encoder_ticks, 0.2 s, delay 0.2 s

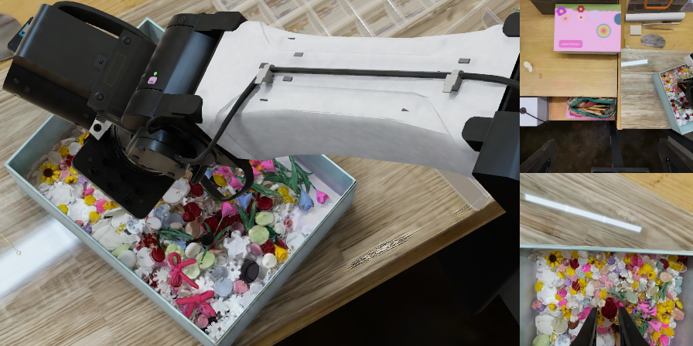R joints 37 114 77 -36 7 13, 354 17 38, 30 8 -95, 38 -92 4, 22. L joints 14 77 98 -84 6 11, 273 278 312, 46 2 -89, 2 -100 -1, 95. Camera 58 74 844, 27 -15 -95, -50 -87 0
2474,3344,2924,1639,2127,2198,22,2206,2924,3162,1090,2114,2176,95

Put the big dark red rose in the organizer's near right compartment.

2473,3359,2927,1635,2126,2198,22,2206,2924,3162,1090,2114,2176,95
